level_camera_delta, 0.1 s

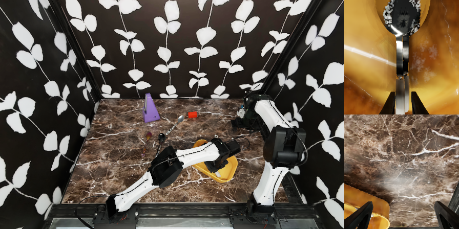R 388 753 495, 0 100 -1, 100 0 -2, 92. L 233 850 330, 13 99 5, 89 -14 44, 24. Camera 877, 1 77 63, 100 -1 0

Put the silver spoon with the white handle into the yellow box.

R500500500 L499492500500500500501
